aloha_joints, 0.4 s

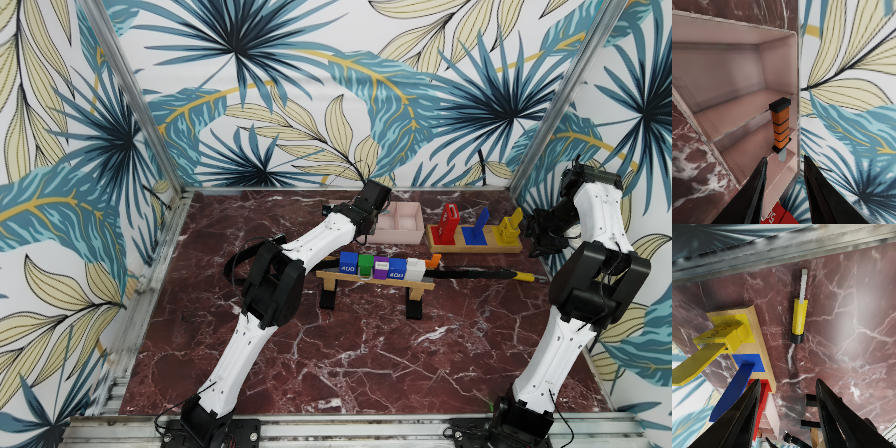R joints -25 123 120 -82 -7 72, 405 -460 143, 10 9 -99, -99 12 -9, 54. L joints -38 142 127 -28 -22 -110, 548 -45 111, 75 -14 -65, 64 -10 76, 37. Camera -116 55 865, 63 -1 -77, -1 -100 1
[-0.664, 2.479, 2.212, -0.488, -0.377, -1.924, 0.40, -0.438, 2.146, 2.102, -1.440, -0.123, 1.264, 0.58]

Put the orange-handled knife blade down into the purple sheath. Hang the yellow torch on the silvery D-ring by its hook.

[-0.667, 2.482, 2.215, -0.486, -0.375, -1.922, 0.40, -0.453, 2.171, 1.960, -1.337, -0.124, 1.296, 0.57]
